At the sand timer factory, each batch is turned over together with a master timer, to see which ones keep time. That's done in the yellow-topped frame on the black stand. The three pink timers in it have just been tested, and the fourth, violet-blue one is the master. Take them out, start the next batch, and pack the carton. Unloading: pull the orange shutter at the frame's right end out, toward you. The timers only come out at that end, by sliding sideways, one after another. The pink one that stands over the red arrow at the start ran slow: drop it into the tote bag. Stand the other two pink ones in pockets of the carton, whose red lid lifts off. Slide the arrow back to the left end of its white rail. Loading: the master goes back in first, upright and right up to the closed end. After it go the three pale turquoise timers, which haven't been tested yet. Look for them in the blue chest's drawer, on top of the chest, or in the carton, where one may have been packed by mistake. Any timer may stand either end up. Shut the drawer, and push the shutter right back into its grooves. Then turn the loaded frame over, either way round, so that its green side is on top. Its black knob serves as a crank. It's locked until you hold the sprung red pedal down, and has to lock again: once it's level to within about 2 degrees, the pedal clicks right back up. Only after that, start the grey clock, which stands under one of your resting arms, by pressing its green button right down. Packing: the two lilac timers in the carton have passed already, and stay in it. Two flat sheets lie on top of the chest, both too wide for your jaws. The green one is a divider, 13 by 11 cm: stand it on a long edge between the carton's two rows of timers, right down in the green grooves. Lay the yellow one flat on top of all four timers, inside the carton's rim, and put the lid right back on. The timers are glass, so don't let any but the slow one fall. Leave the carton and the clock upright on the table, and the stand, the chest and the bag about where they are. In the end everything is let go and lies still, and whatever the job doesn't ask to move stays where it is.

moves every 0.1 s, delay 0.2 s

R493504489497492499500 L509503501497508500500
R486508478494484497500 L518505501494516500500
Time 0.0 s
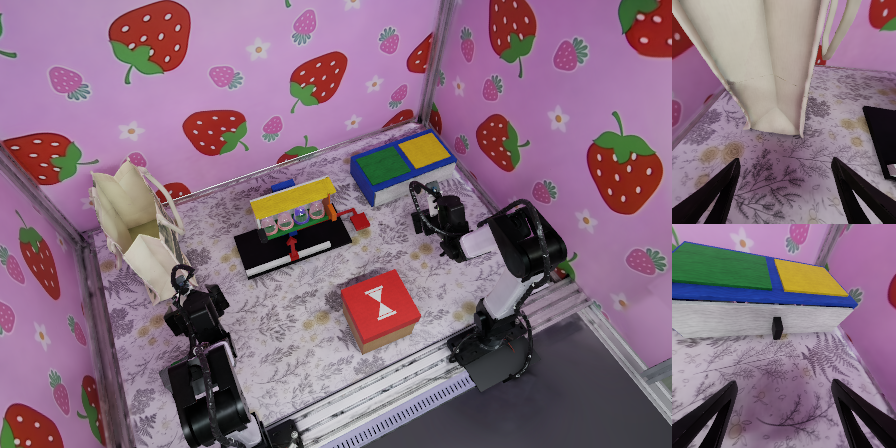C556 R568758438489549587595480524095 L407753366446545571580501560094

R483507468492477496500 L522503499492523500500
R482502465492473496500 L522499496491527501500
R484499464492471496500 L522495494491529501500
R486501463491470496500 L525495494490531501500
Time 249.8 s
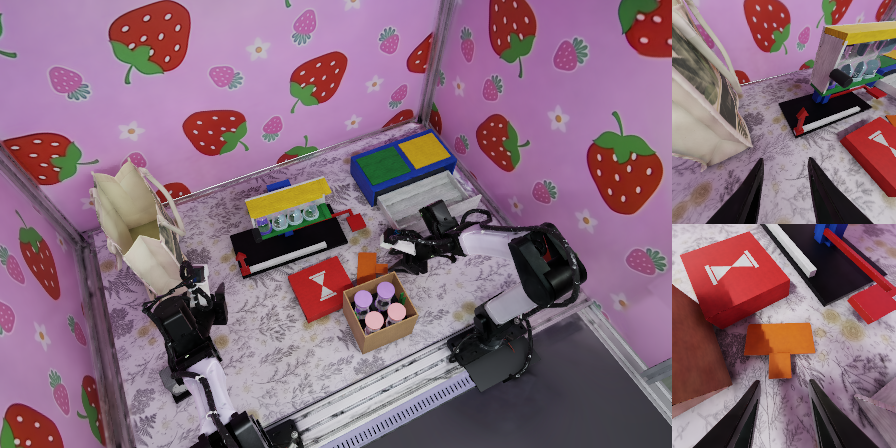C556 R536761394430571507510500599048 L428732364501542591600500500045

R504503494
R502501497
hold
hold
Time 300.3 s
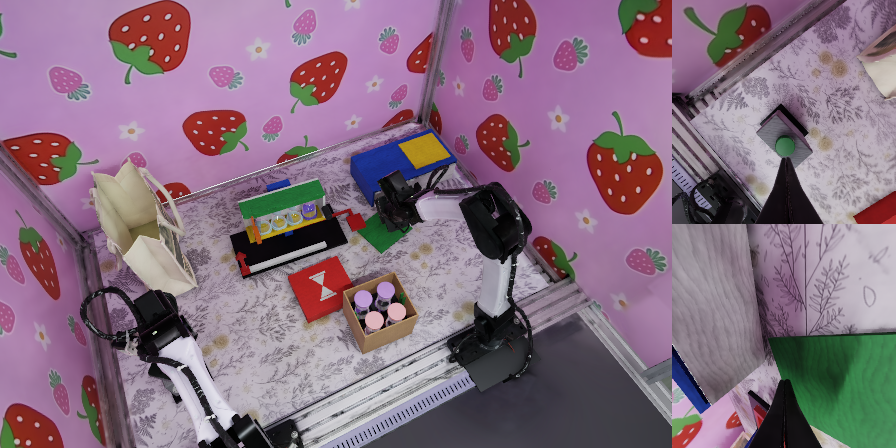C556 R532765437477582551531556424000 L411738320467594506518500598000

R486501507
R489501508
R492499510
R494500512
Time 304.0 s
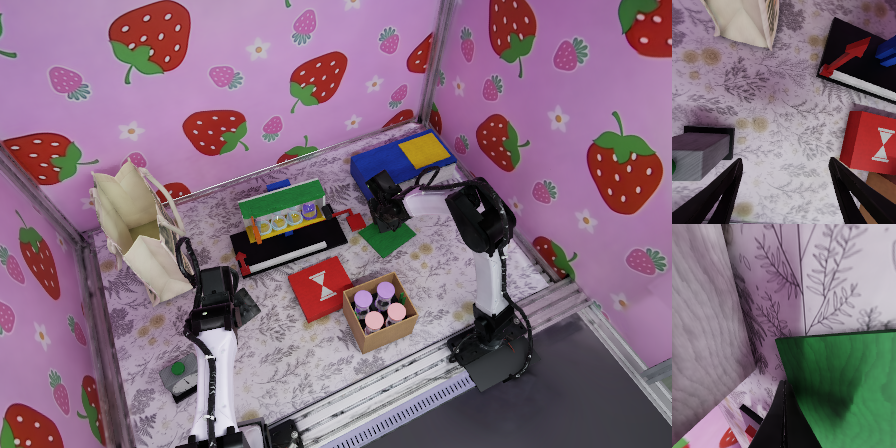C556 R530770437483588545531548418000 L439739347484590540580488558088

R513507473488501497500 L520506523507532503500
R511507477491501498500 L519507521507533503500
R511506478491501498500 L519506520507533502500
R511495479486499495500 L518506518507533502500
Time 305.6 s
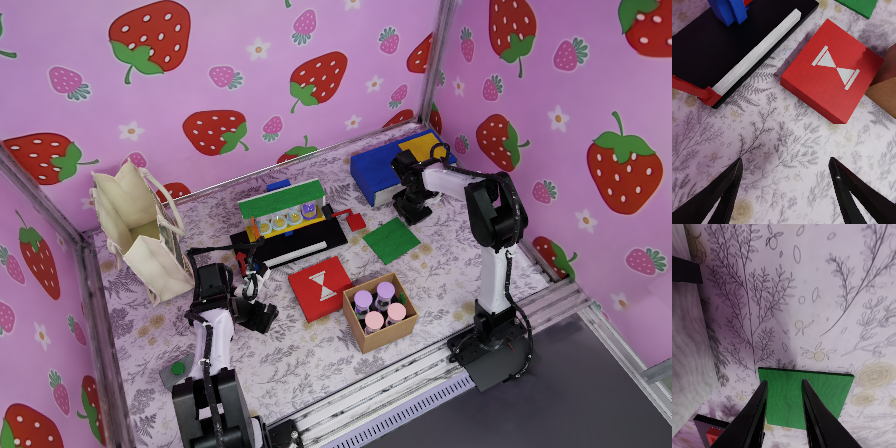C556 R551765430495599512555513417034 L454752359533584544586492450088

R516509480489501497500 L508497506505519498500
R515509481490501497500 L507497504504515498500
R511507481491501497500 L507498504504518498500
R508506482492501498500 L508499505505522498500
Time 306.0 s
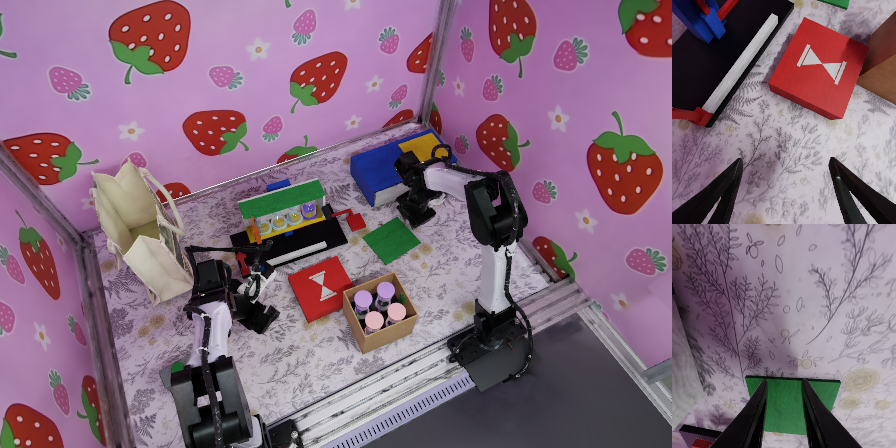C556 R554767429497600508556508417034 L456752360539582541577495436088

R507505483492501498500 L509500506505526498500
R507505483493501498500 L510501505505529498500
R507505484493501498500 L510500503505527498500
R506504486494501499500 L509499501505525498500
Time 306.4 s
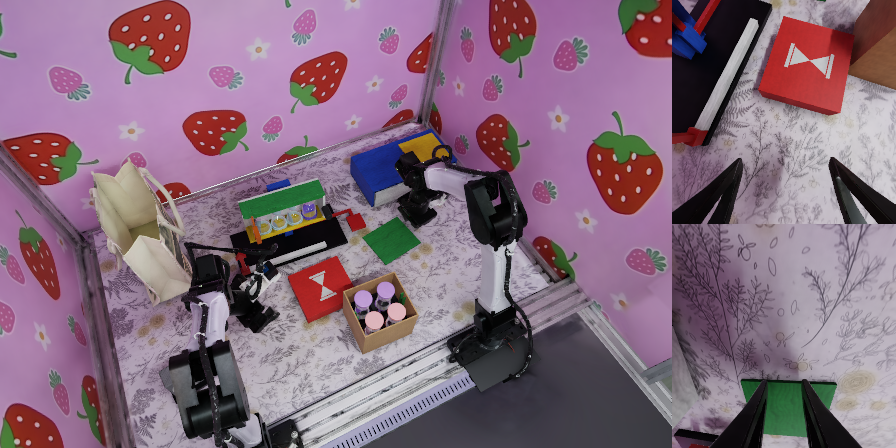C556 R554767428498600506556506417034 L457754362546582535564497423088

R504502490496501500500 L508497498504517497500
R502501494 L507496498502511496500
R500499497 L506496498501506495500
R498498500 L505496499500504495500
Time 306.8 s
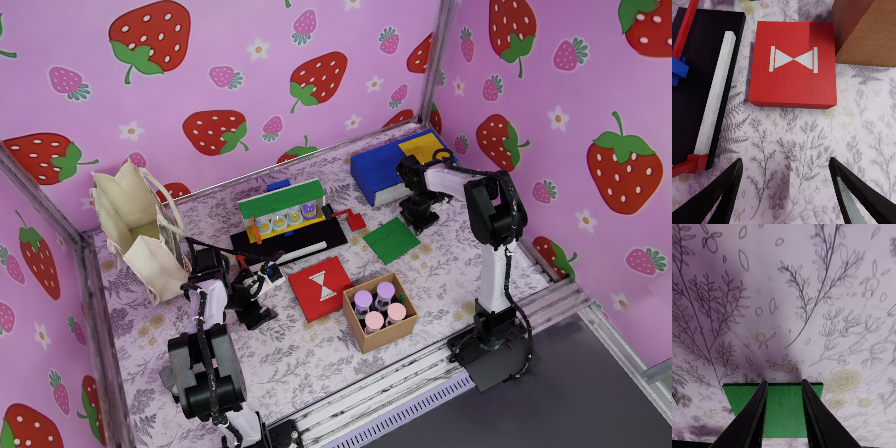C556 R556769424500600501556501417034 L458754363551581529547502412088

R498498501 L505496500500503495500
R499498502 L504496501500502495500
R499498502 L504497501500501496500
R499498502 L503498500
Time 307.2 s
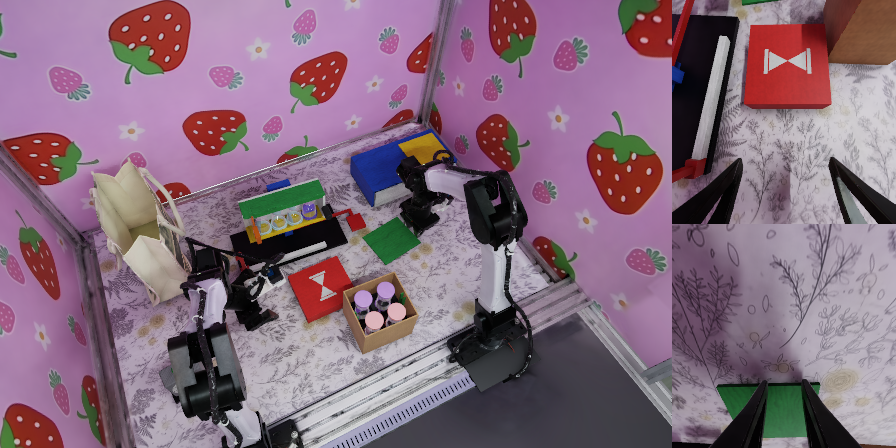C556 R556769424500600500555500417034 L458754362553581527544502410088

R499498502 L502499499
R499498502
R499498502
R499498502
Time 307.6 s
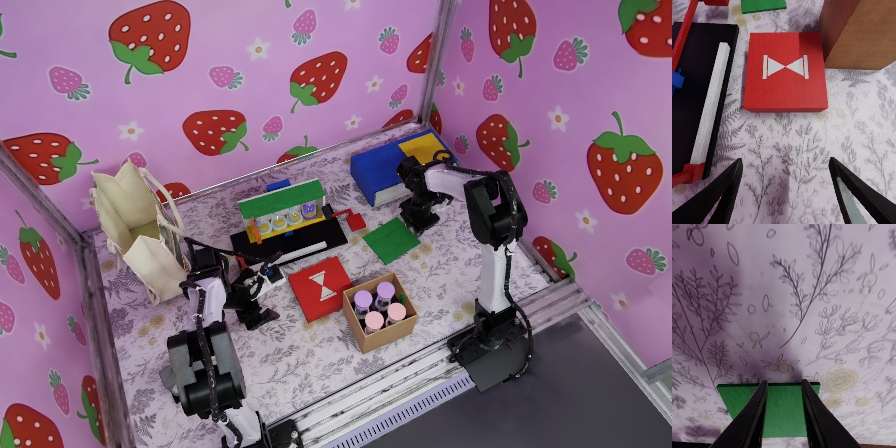C556 R556769424499600500555500417034 L459753362555579527543501410088

R499498502
R499499510
R498500517501499500500
R498506517
R498514511
R501517501
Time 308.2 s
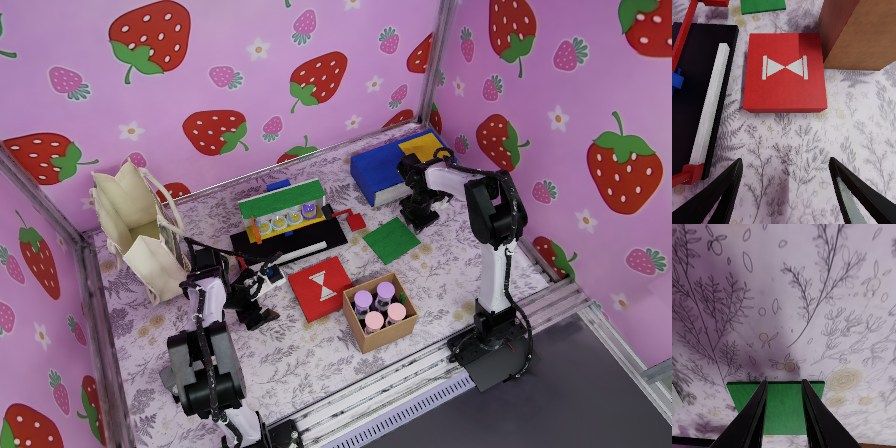C556 R556768427498600502555502416034 L459753362556579527543500410088

R501513500
R501509500
R501509499
R495509494498501499500
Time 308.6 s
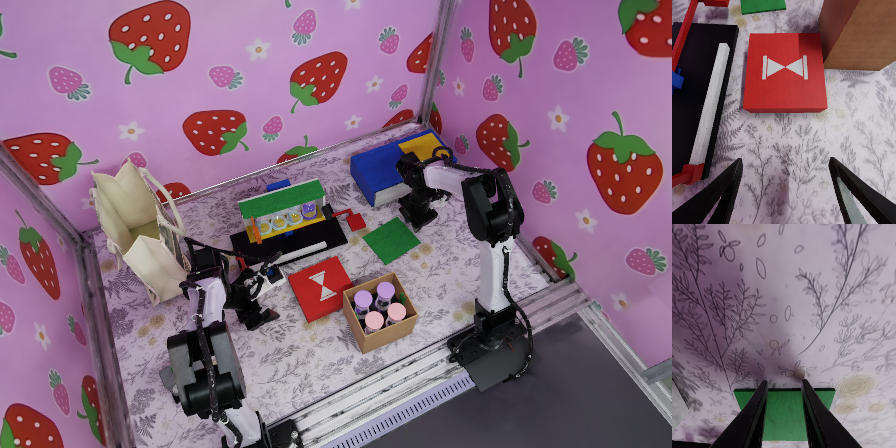C556 R555769428498600502555502416034 L459753362556579527543500410088

R489509489498503499500
R484509484498503499500
R480508481499503499500
R479506480499504500500
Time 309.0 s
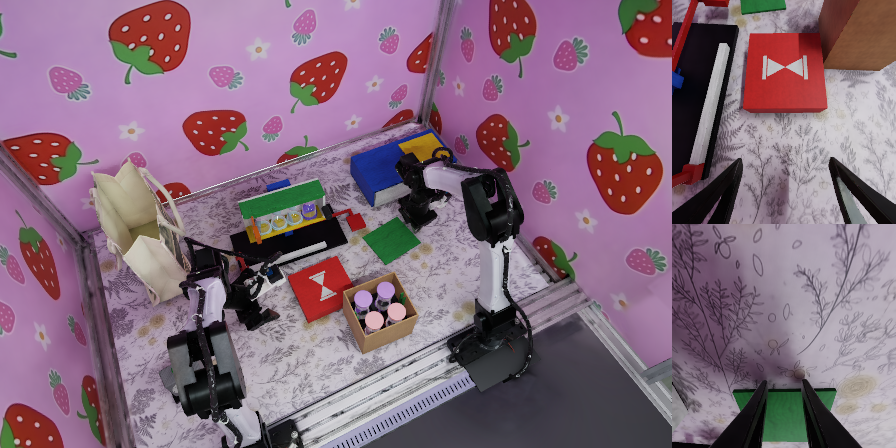C556 R555770427499600502553502416034 L459753362556579527543500410088

R479504480499504500500
R479504479498505500500
R479504478498506500500
R479505477498507501500
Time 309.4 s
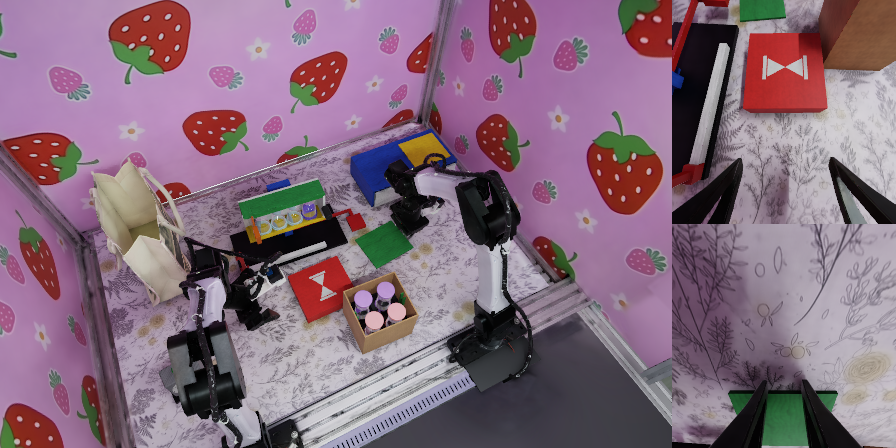C556 R549771423500600502552502414034 L459753362556579527543500410088

R479504477498508501500
R479505477498508500500
R478505477497509500500
R478505477497509500500
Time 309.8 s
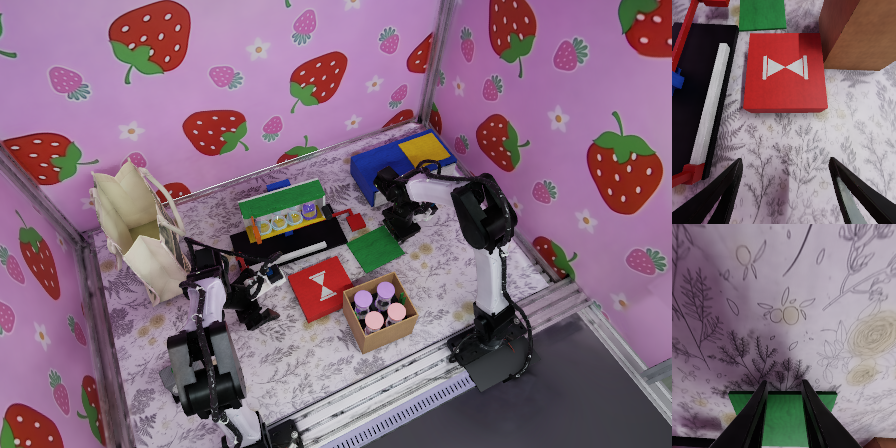C556 R543771418500600503547502412034 L459753362555579527543501410088

R480505478497510500500
R481504479498508500500
R482504480498507499500
R488505485498505499500
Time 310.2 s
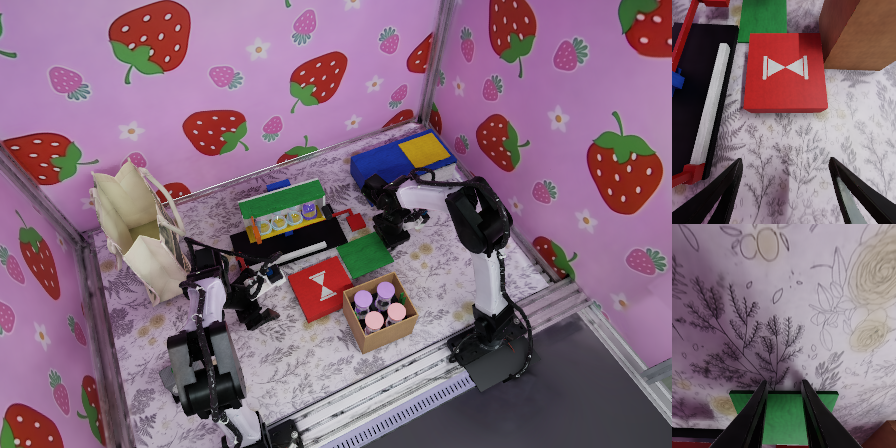C556 R535771412499600502541502409034 L459753362555579527543501410088

R493504490498503499500
R498504495
R499504496
R499504496
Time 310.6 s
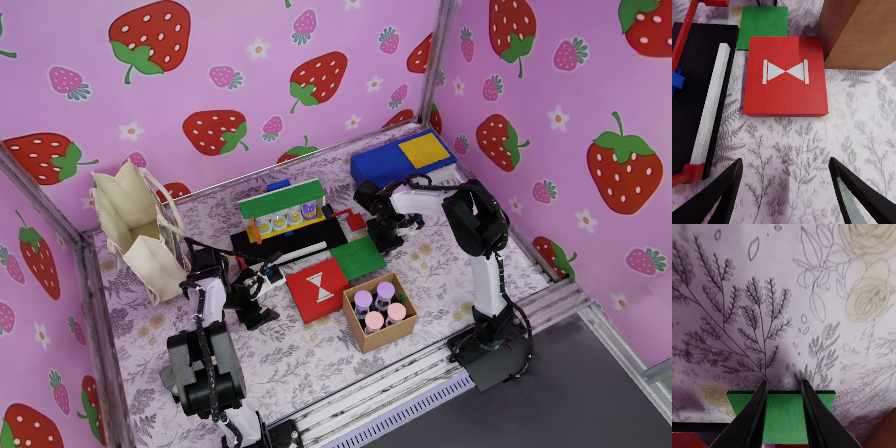C556 R532771409498600501538502408034 L459753362555579527543501410088

R499504496
R499504496
R506490499
R512476502
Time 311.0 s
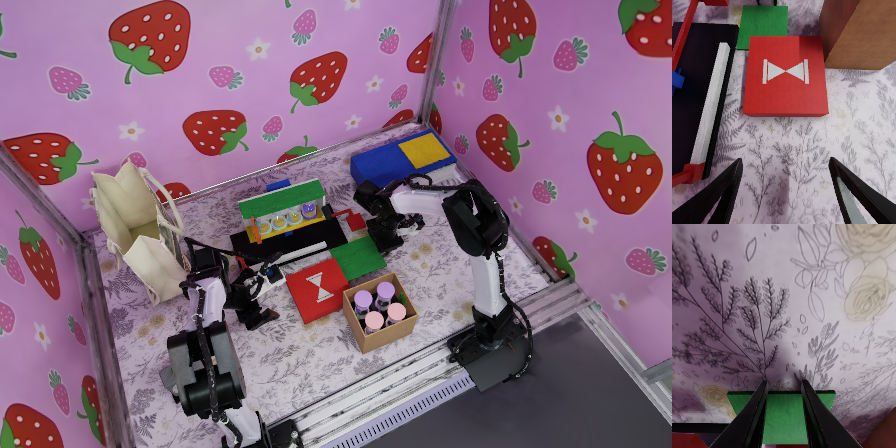C556 R532771409498600501537502407034 L459753362555579527543501410088

R511477502
R507479503
R505483503
R503484504502498502500
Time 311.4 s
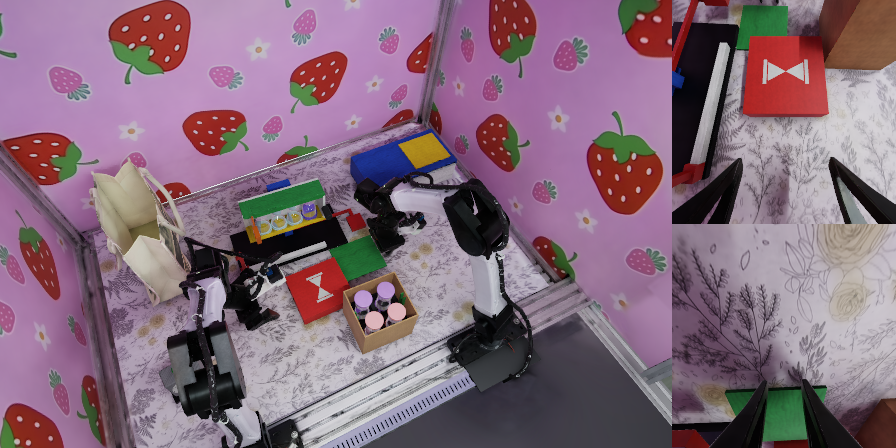C556 R533769408501600498537498407034 L459753362555579527543501410088

R502484506503498503500
R502484506503498503500
R501486506503499502500
R500492504
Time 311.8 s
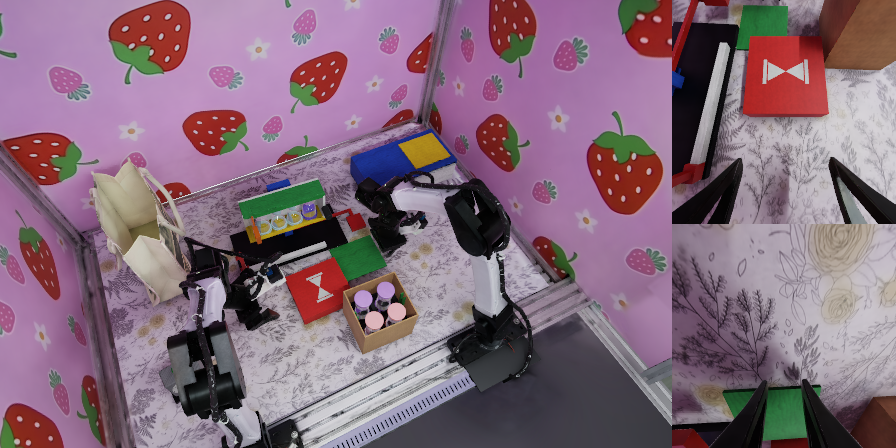C556 R534768408501600498537497407034 L459753362555579527543501410088

R500498502
R501502500
R501502500
R501502500
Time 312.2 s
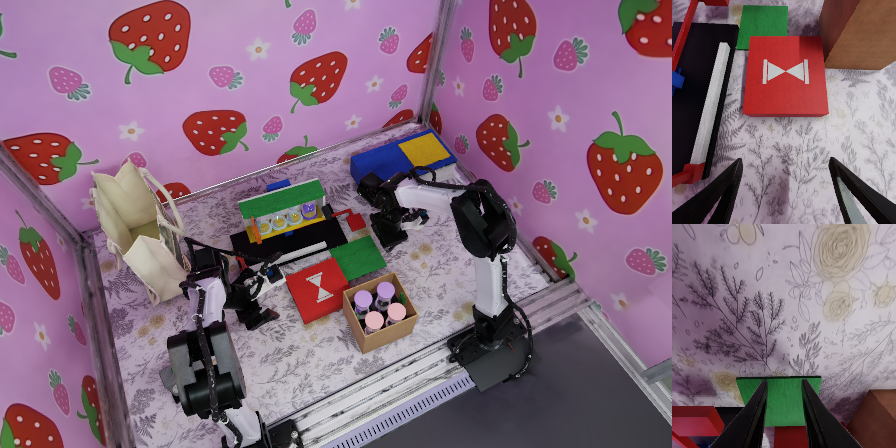C556 R534764409499600500538500408034 L459753362555579527543501410088

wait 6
R499489489500492499500
R497476478499483498500
R495467476499476499500
R491461479501471501500
R490463486502470502500
